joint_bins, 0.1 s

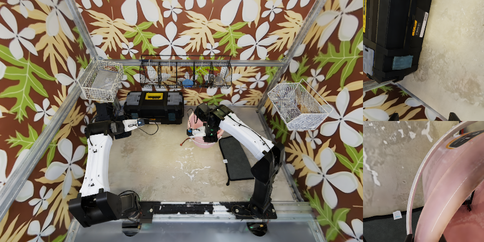R joints 39 110 111 -84 8 -51, 313 -79 200, 18 -3 -98, 98 -1 18, 16. L joints 11 74 80 -56 15 86, 337 334 277, 64 -12 -76, -76 -21 -61, 44. Camera -116 65 882, 63 0 -78, 0 -100 0

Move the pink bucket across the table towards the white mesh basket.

121 132 134 127 126 121 0 128 128 128 128 128 128 123
